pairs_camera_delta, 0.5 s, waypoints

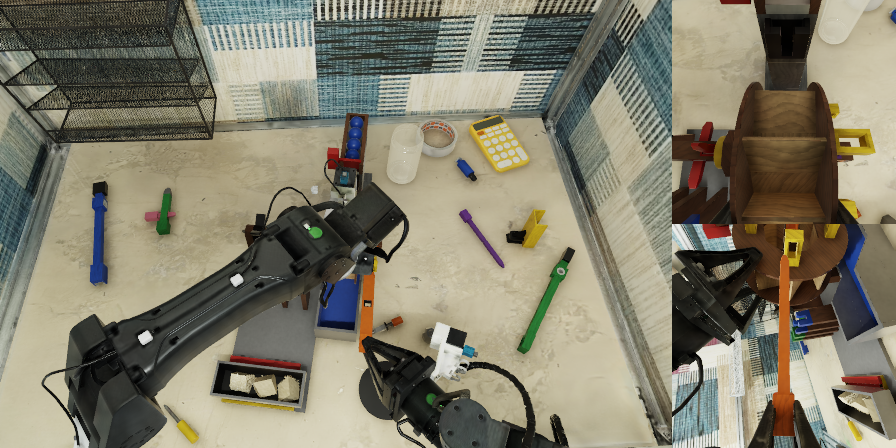R 50 178 659, -64 -55 54, 2 69 73, 13. L 9 33 741, 7 -4 100, 99 10 -6, 58. Camera 827, -1 -49 -87

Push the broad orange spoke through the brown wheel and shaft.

R: position x=-5 y=+0 z=+4 rotation rx=+0.3 ry=-1.5 rz=+2.9 grip=-13 | L: position x=+0 y=+0 z=+0 rotation rx=+0.4 ry=+0.2 rz=-0.1 grip=-41
